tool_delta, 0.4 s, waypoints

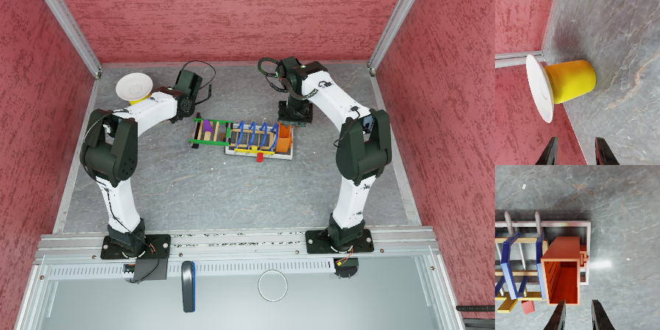R 145 786 545, 1 100 8, 99 0 -10, 25. L -286 789 635, -59 60 54, 45 80 -39, 33. Camera 917, 0 89 46, 100 0 0

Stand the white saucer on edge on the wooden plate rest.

R500500500500500500501 L490471529513501505501
